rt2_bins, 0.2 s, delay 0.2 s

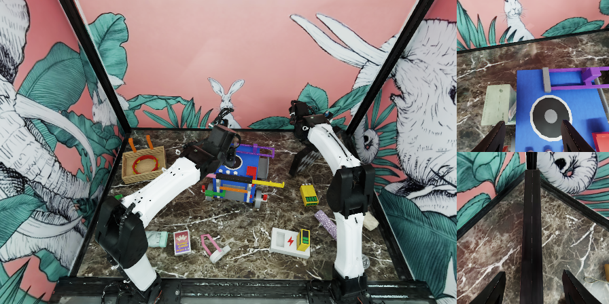R 524 -302 175, 42 -56 -72, -78 -62 2, 59. L 413 72 239, 73 -16 -66, -20 -98 1, 58. Camera -122 55 888, 63 0 -77, 0 -100 1

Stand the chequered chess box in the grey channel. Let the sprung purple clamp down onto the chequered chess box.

0 128 128 128 128 128 128 95 130 113 126 128 124 128 98
